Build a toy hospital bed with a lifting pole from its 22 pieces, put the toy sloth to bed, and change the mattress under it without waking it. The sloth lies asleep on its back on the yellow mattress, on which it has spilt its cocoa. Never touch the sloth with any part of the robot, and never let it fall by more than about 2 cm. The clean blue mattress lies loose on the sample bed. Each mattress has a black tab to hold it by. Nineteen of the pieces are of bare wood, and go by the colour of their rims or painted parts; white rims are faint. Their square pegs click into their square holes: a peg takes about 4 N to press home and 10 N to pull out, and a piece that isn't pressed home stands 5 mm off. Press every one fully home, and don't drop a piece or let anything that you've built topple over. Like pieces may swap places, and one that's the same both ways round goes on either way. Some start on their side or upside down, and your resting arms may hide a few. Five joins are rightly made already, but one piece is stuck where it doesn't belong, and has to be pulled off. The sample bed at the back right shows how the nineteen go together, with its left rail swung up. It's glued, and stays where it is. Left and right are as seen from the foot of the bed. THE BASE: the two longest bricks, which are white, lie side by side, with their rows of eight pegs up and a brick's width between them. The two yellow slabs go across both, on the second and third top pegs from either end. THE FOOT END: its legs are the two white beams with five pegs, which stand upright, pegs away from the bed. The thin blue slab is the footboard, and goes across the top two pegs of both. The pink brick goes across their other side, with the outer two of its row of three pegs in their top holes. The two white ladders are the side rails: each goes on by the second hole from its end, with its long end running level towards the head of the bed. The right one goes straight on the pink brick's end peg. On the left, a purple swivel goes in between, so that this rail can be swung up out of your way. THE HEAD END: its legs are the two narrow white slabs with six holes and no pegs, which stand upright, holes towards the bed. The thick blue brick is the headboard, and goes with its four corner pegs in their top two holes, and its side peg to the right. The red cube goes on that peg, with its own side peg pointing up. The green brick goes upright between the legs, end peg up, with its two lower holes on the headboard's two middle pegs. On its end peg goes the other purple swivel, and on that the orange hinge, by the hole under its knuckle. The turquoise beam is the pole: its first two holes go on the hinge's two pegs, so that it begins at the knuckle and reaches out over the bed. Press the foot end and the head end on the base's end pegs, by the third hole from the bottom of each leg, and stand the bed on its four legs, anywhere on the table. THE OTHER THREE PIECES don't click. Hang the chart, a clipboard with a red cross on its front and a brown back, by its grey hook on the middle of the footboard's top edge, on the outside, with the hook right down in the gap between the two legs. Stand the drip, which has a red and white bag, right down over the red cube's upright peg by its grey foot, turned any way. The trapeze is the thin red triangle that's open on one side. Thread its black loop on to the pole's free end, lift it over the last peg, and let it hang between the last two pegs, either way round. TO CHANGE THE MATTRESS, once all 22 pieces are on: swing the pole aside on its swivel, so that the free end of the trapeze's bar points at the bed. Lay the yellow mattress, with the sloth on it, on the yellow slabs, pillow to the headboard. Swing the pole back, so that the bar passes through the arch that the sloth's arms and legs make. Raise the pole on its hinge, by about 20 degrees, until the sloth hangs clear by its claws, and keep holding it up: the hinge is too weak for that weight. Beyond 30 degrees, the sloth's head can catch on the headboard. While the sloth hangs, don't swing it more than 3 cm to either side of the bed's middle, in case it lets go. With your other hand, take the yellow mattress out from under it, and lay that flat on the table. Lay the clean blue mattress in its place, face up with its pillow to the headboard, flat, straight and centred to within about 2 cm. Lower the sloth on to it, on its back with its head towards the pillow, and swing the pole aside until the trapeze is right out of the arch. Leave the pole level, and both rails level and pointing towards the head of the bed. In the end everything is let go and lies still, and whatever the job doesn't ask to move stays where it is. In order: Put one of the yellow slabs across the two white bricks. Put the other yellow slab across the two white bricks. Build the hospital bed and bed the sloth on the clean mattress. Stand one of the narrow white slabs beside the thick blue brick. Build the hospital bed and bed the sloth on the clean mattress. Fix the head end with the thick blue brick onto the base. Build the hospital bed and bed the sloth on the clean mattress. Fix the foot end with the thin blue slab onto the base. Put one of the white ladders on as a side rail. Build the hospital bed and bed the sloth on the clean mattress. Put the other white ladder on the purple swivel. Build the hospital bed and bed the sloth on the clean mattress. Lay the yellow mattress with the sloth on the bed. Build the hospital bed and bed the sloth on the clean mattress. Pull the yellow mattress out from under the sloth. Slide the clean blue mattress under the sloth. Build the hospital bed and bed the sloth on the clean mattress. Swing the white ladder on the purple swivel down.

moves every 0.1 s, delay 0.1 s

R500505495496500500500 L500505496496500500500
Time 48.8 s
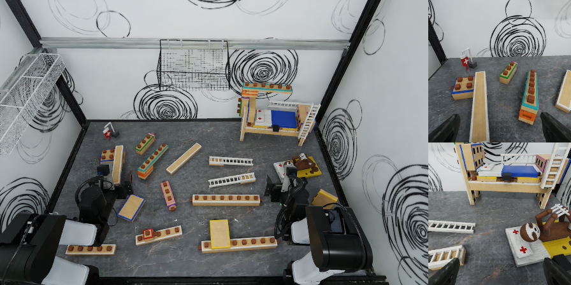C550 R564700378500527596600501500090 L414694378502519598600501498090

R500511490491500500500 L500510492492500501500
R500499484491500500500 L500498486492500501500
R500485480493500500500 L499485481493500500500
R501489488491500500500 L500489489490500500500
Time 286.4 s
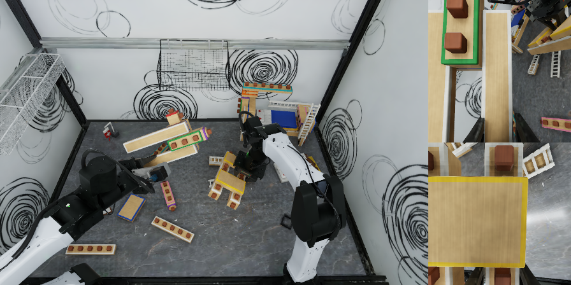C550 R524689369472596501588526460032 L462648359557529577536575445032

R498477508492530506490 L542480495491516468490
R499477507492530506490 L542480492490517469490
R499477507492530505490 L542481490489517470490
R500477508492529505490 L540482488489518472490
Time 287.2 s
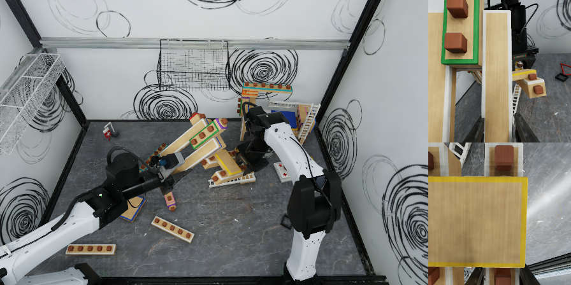C550 R526683373471596500554516418032 L484652358582520553546531417032

R499481506498515505490 L528492490493513485490
R498483506500510505490 L524494494498510489490
R498484505502506504490 L521495498501507492490
R498486503502503504490 L514491498504505493490
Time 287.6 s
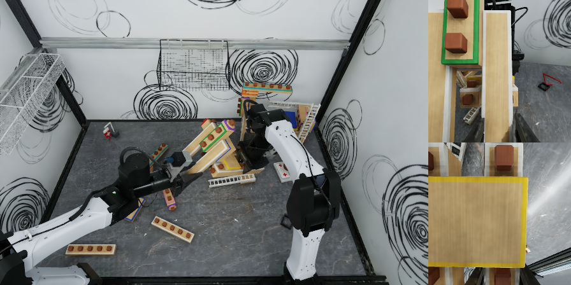C550 R526682374471596500543513411032 L491656358588518544542516411032

R498486503503502504490 L509485497506504493490
R498486504503501504490 L505480496507504493490
R498486504503501504490 L504480496507504494490
R498485504504501504490 L504483495507504495490
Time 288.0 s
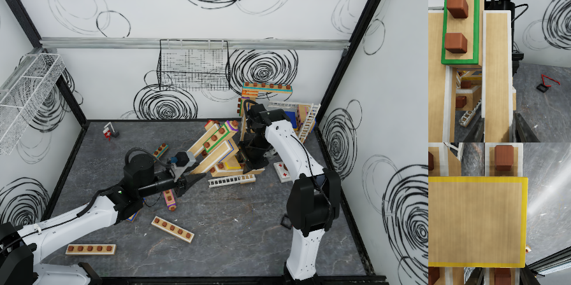C550 R526682374471596499542512410032 L493658358588517543541514410032

R498485504504501504490 L504484495506504495490
R498485504504501504490 L503484495506503495490
R498485504504501504490 L504484495506503495490
R498485504504501504490 L503485496506503496490
R498485504504501504490 L503485495506503496490
R498486504504501503490 L503485496506503496490
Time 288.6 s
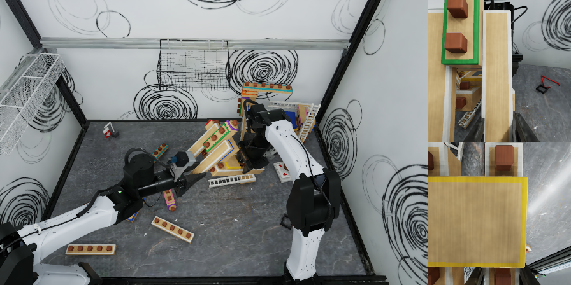C550 R526682374470595500541513410032 L493657358589517543541514410032

R498489502503500503490 L503485496506503496490
R499492500 L503485496506503496490
R499493499 L503485496506503496490
R500494499 L503485496506503496490
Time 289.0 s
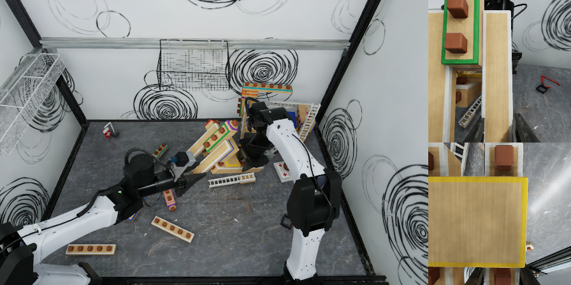C550 R526680375468595501540515410032 L493657358589517543541514410032

R500494499 L503486496506503496490
R500494499 L503488496505503497490
R500494499 L502492497504502498490
R500494499 L501495497
